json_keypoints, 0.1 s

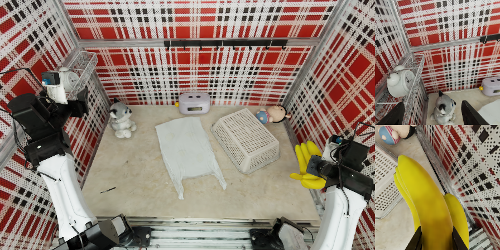R 206 -434 265, 54 -35 -77, -44 -89 9, 32. L 353 429 496, 100 3 -7, 1 -99 -16, 75. Camera -104 40 893, 62 2 -78, 2 -100 -1
{"right": {"points": [141.8, -392.9, 357.4, 217.8, -411.2, 262.7, 194.7, -457.5, 267.4]}, "left": {"points": [233.6, 426.0, 504.5, 353.9, 382.4, 488.6, 352.6, 475.7, 504.2]}}

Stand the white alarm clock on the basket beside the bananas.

{"right": {"points": [142.7, -393.2, 368.7, 214.3, -428.2, 278.4, 205.2, -445.9, 280.3]}, "left": {"points": [226.2, 452.0, 496.1, 347.2, 411.4, 476.8, 342.2, 506.7, 481.3]}}
